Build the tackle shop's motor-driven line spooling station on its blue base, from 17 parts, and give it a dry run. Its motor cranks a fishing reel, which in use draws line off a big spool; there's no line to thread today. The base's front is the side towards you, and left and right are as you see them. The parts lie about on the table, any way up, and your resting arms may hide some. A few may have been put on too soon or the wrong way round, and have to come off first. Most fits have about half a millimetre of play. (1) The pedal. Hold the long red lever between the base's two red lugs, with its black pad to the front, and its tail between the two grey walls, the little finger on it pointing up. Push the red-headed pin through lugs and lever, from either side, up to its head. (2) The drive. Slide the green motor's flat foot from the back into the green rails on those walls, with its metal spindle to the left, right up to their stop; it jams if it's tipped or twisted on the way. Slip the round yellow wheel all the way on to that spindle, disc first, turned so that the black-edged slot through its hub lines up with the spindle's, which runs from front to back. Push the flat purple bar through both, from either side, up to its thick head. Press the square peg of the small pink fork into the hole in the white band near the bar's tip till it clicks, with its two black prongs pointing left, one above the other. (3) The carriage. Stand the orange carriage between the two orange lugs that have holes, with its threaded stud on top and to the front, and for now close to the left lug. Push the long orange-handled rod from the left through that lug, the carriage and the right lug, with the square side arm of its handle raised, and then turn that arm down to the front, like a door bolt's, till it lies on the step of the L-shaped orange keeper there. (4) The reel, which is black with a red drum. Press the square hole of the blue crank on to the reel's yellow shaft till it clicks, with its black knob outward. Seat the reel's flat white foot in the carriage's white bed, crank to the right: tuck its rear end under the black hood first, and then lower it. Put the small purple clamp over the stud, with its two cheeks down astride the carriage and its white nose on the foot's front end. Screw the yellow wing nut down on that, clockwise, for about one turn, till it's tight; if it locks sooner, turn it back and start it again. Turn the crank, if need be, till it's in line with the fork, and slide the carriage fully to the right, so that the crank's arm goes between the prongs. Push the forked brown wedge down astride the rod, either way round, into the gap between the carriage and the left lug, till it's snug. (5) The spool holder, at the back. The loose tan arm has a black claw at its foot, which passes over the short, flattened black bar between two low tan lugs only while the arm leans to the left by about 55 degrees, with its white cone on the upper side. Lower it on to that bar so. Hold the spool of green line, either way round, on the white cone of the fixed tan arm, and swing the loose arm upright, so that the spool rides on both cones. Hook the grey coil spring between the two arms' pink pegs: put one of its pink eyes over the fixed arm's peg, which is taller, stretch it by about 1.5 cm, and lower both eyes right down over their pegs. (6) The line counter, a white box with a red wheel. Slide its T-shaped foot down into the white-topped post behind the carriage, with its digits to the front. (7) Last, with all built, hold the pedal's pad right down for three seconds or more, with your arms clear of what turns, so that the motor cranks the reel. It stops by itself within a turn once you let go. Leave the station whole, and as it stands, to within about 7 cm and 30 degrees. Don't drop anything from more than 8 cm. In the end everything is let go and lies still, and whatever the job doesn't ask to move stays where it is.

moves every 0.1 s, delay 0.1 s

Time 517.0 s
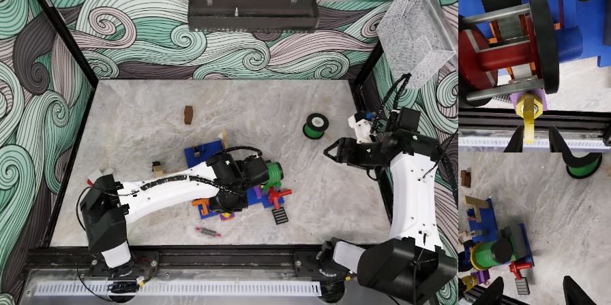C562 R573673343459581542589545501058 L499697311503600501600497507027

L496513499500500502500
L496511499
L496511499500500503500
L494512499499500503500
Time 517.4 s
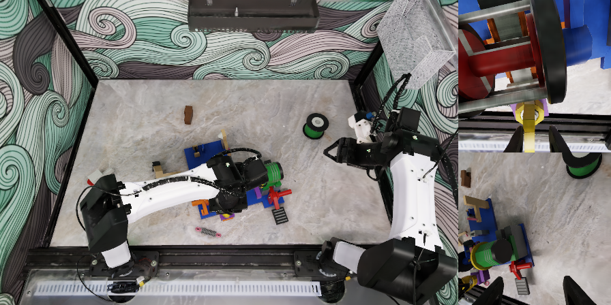C562 R573673343459581542589545501058 L499699310503600501600497507027

L494510499499500503500
L494509499499500503500
L495508498499500503500
L495508498499500503500
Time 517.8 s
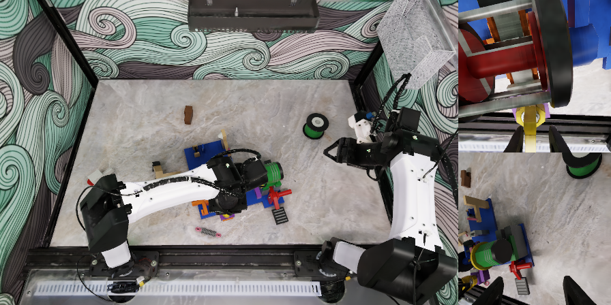C562 R573673343459581542589545501058 L499700310503600501600497507027

L495508499499500503500
L495508499499500503500
L496507499
L497506499
L498505500
L499504500
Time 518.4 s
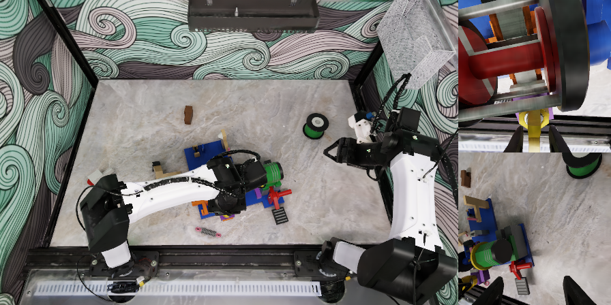C562 R573673343459581542589545501058 L498701310502600501600498508027

L499503500
L500503500
L500502501
hold
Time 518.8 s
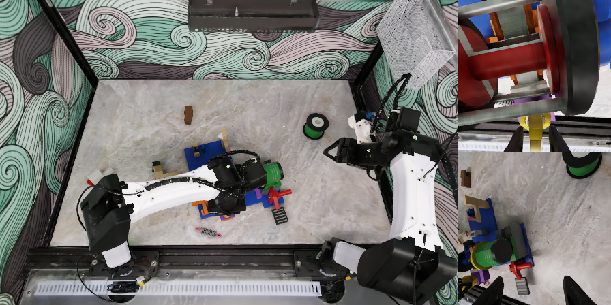C562 R573673343459581542589545501058 L498701310501600500600499508027

hold
hold
L500499501501500500473
L500499501501500500473
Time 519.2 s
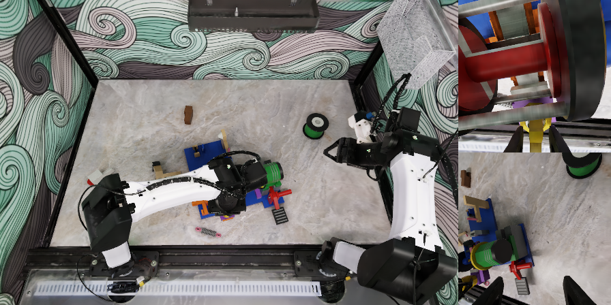C562 R573673343459581542589545501058 L498702310500600500600500507018

L500499501501499500490
L500499502501499500492
L500499502501499500492
L500499501501499500492
L500499501501508500491
L500501501501516500491
L500502502502522500491
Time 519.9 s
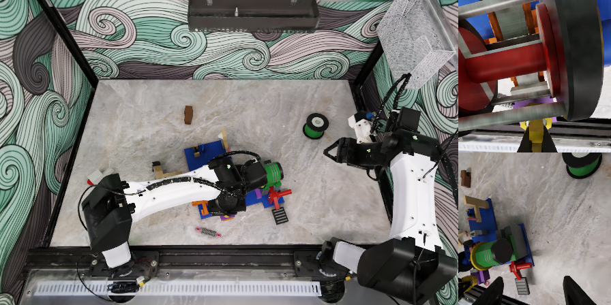C562 R573673343459581542589545501058 L498702310500600500600500503009

L499504501502526500491
L500505502502528500491
L500505502501530500491
L499504501501531500491
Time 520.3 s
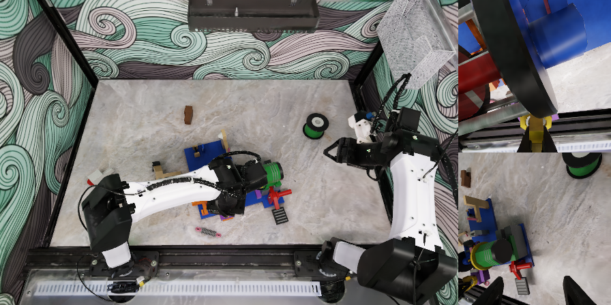C562 R573673343459581542589545501058 L497702310500600501599500484009

L500500500500500500491
L500500500500500500491
hold
hold
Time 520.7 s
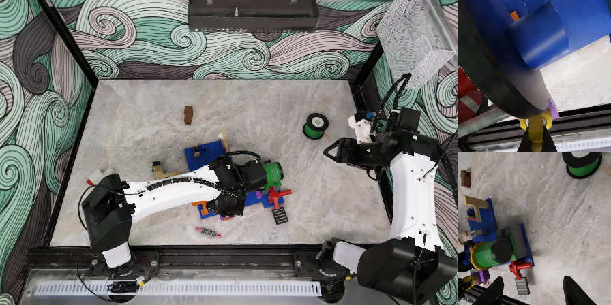C562 R573673343459581542589545501058 L497702310500600501597500477009

hold
L501500501500500499516
L501500501500500499516
L501500501500500499513
hold
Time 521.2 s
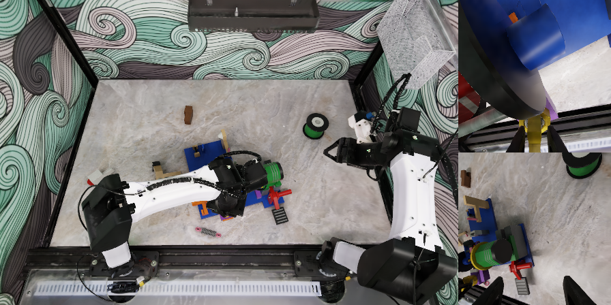C562 R573673343459581542589545501058 L498702310501600501597500478023

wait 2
L494492497499500503500
L490483495498500505500
L490467496497501504500
L493453498497501501500
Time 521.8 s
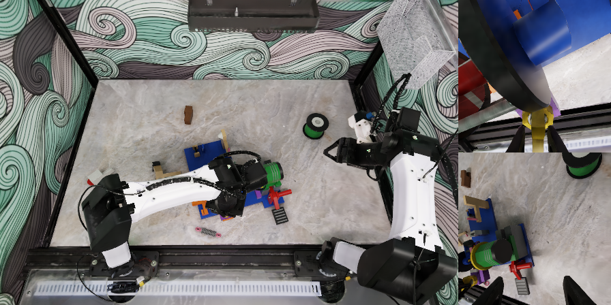C562 R573673343459581542589545501058 L497700310499600500597501477023

L485461498493504498493
L474475495488507497493
L466486492484509496495
L467489488483511494500
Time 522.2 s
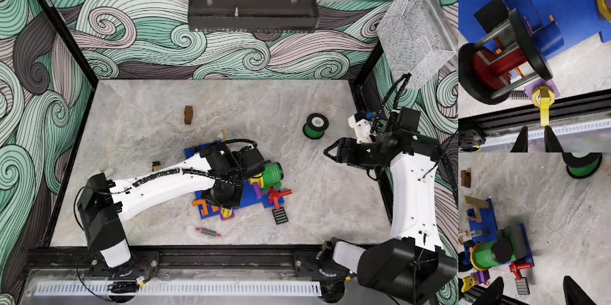C562 R573673343459581542589545501058 L492691312500600494597498474017

L465492485481511490492
L461494483480510487492
L465494483482508488500
L468494480483507484491
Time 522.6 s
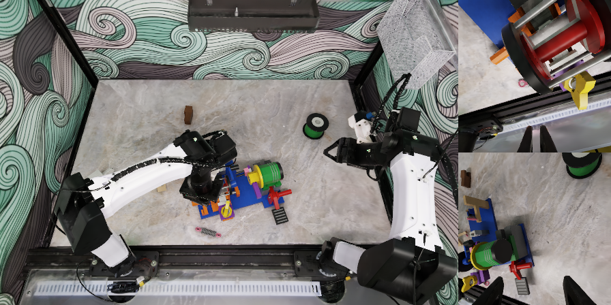C562 R573673343459581542589545501058 L478691311506597477595487471009

L470495476483506480491
L478495479487505483500
L486495483490502480500
L493497486491500476500
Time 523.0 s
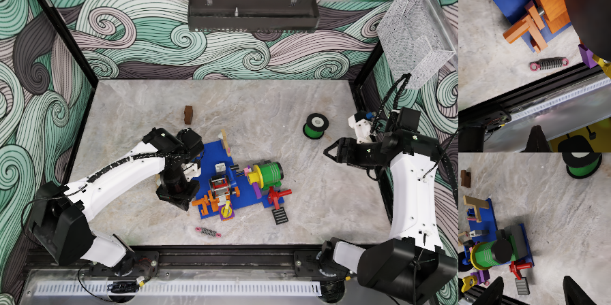C562 R573673343459581542589545501058 L469692308517593466592473472000

L498501490493497476500
L505501499497496477500
L514499504500496478500
L516499507501495479500
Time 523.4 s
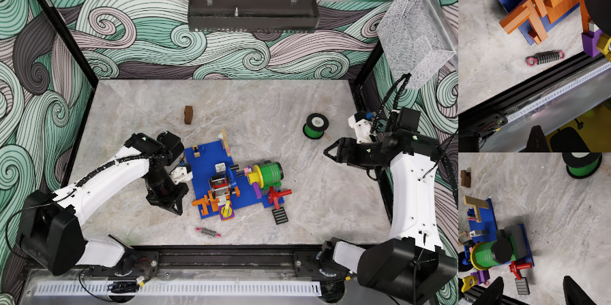C562 R573673343459581542589545501058 L465695306532587462588457478000

L516500511502495480500
L518500514503495480500
L520501517504495480500
L520501518504494480500
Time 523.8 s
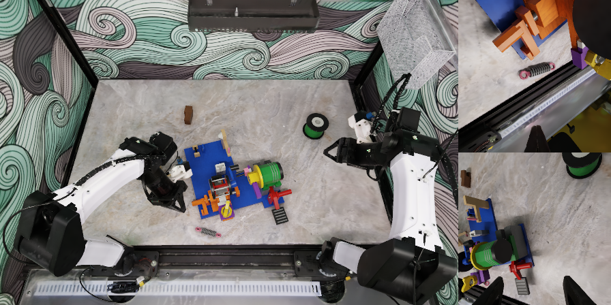C562 R573673343459581542589545501058 L467698309546582466582446482000

L524504525505492477500
L529507533505490475500
L527504529504491478500
L527502532504491476500
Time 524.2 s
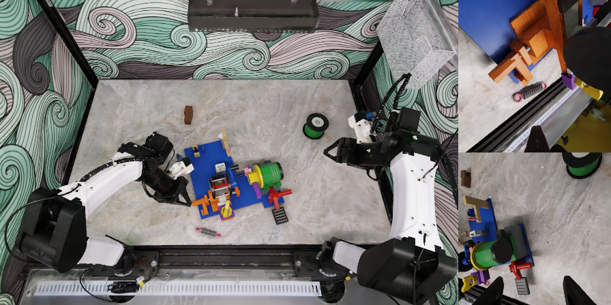C562 R573673343459581542589545501058 L471702315560575474575435485000

L527500534505491473500
L524501534504491472500
L522500532505492471500
L519497527505493474500
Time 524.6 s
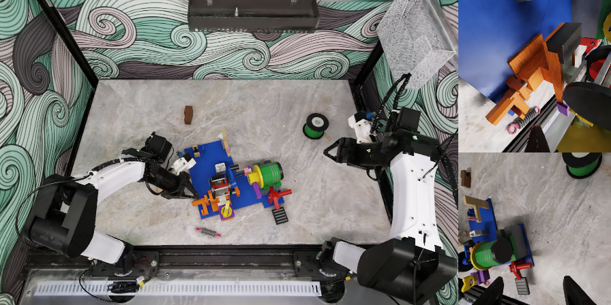C562 R573673343459581542589545501058 L475708323574564482564424491000

L516495522505495476500
L515494515503497481500
L515493509502499484500
L516492505501500488500
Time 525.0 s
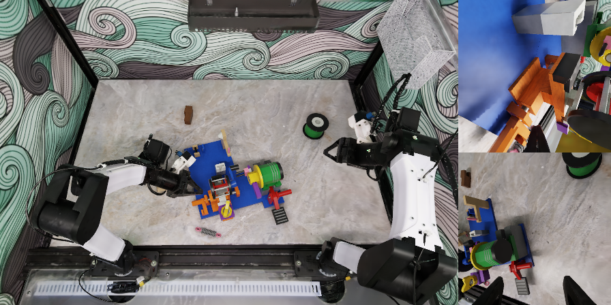C562 R573673343459581542589545501058 L478712328584554489553416493000

L516492502500501490500
L514491500500501491500
L513492498500502492500
L513493497500502493500
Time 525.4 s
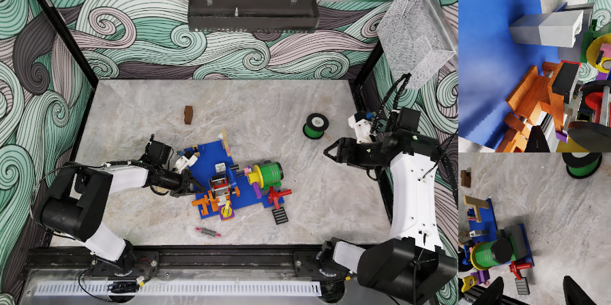C562 R573673343459581542589545501058 L480713329586551491550414494000

L514493496499503493500
L513495495499503493500
L510495496499503494500
L508493497499503494500
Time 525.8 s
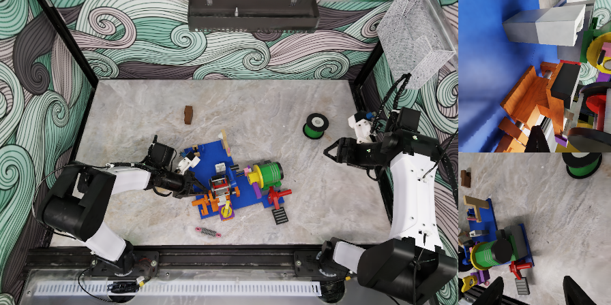C562 R573673343459581542589545501058 L482713329586550491550413494000

L507491498500503494500
L507491498500503494500
L507491498500503494500
L507491498500503494500
L506492499500502494500
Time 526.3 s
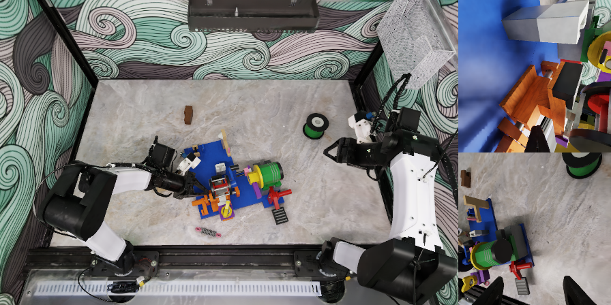C562 R573673343459581542589545501058 L483713328586549490549413494000

L505493500500501496500
L503495500
L502498500
L500499500
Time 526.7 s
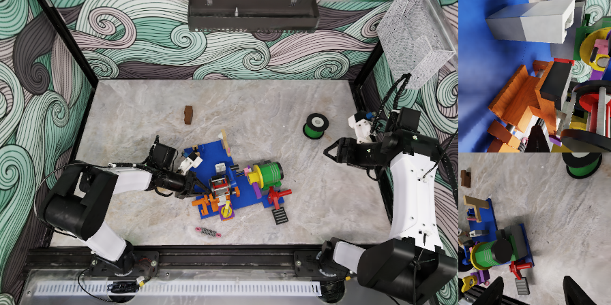C562 R573673343459581542589545501058 L484712328588546489545411494000

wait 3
L501500501
hold
L504500502
L506499503
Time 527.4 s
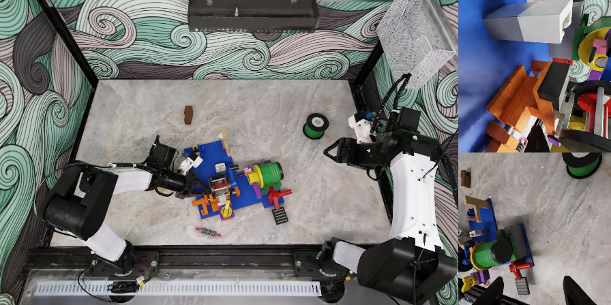C562 R573673343459581542589545501058 L485712328588545488545411494000

L506499504
L506500505
L506499507502499500500
L508497509504500499500
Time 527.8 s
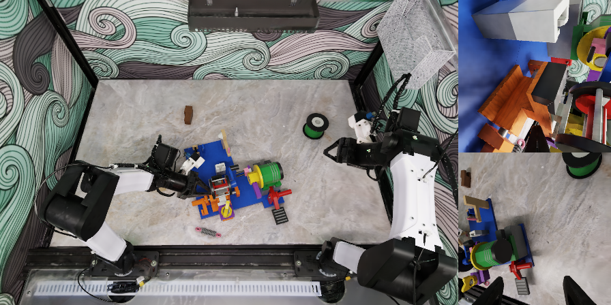C562 R573673343459581542589545501058 L486711327589545488544411494000

L508498510504499500500
L509498510503499500500
L509499510
L510499511503499501500
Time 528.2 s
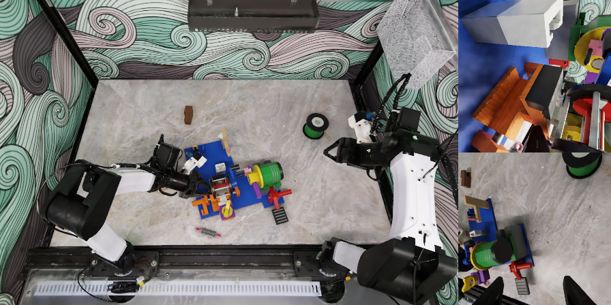C562 R573673343459581542589545501058 L488711328589544487543410494000

L511499512503499501500
L511499512504499501500
L510499512504498501500
L510500512504498501500
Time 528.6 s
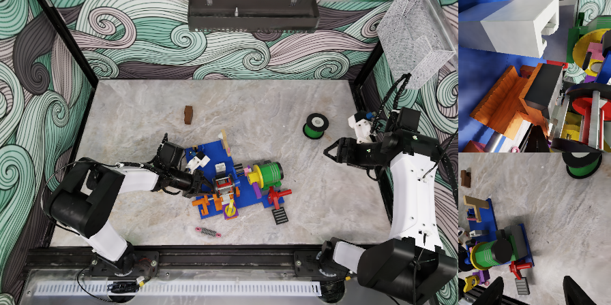C562 R573673343459581542589545501058 L490711328589543486543410494000

L509500512504498502500
L508500512505498502500
L507498513506498501500
L507496514507499500500
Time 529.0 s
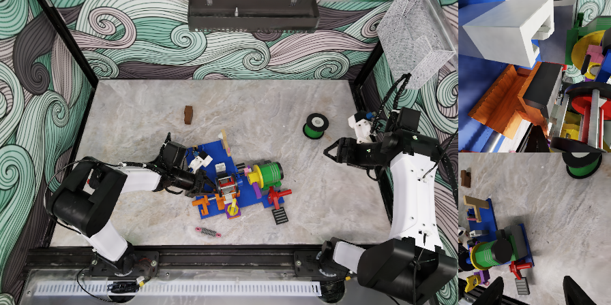C562 R573673343459581542589545501058 L492710328589543486543410494000

L506497513507499500500
L505497513507499500500
L504498512506498500500
L504498512506498501500
